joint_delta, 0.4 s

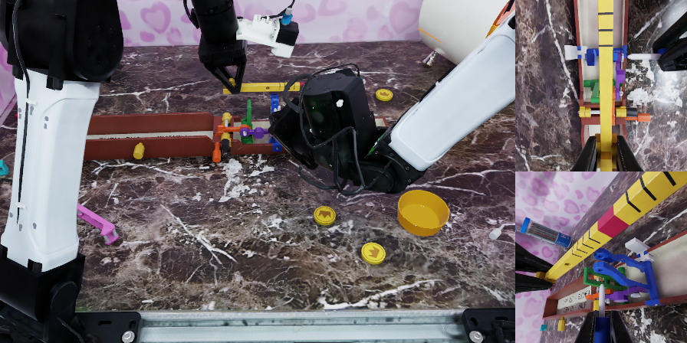R joints 53 104 39 43 23 67, 322 19 99, 82 45 -35, -1 -60 -80, 12. L joints -27 124 117 -79 9 63, 379 91 135, -1 -16 -99, -100 -1 1, 18. Camera -219 45 540, 70 1 -72, 0 -100 -2

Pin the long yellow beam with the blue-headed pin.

R500500500500500500494 L490512523501499485494
